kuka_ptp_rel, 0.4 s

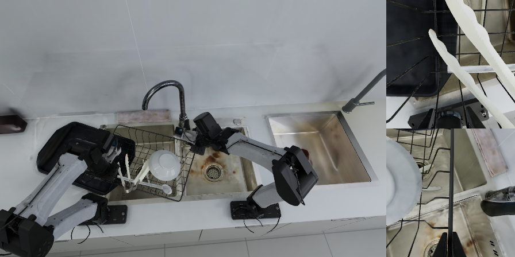R joints 41 81 50 -20 -10 -33, 262 -44 133, 36 54 -76, 93 -29 23, 7. L joints -20 56 45 -78 0 -2, 123 266 120, 3 -1 -100, -30 -96 0, 36. Camera -187 -38 942, 54 -3 -84, -4 -100 1

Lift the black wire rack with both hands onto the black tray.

R: PTP_REL {A1 5.18, A2 6.77, A3 6.21, A4 1.53, A5 5.05, A6 5.18}
R: GRIP(0.0)
L: PTP_REL {A1 18.71, A2 3.46, A3 1.66, A4 1.70, A5 0.18, A6 20.40}
L: GRIP(0.0)
